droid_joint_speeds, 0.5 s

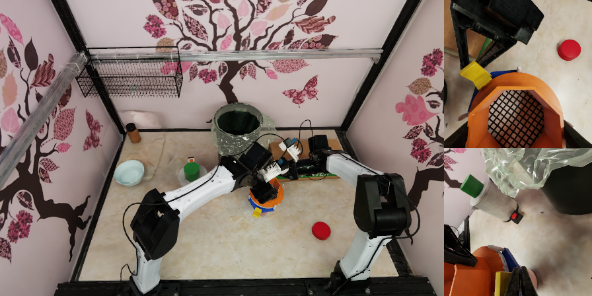R joints 2 106 72 -33 -62 -22, 382 -140 155, 15 89 -43, 67 -42 -62, 0. L joints -50 110 96 -40 12 15, 299 -100 180, 22 -55 -80, -93 -36 0, 80. Camera -132 62 905, 65 0 -76, -2 -100 -1

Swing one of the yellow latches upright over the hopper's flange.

[0.04, -0.08, -0.12, 0.09, 0.01, 0.07, 1.00, 0.00, 0.00, 0.00, 0.00, 0.00, 0.00, 0.59]
